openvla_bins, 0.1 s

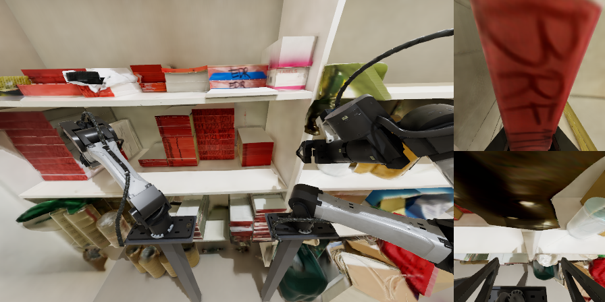R 283 5 415, 0 5 100, 100 -4 0, 93. L -641 -58 753, -2 -47 88, 99 -12 -4, 35. Camera 443, -2 -86 -50

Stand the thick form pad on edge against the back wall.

128 128 128 128 128 128 255 128 130 130 127 129 128 0
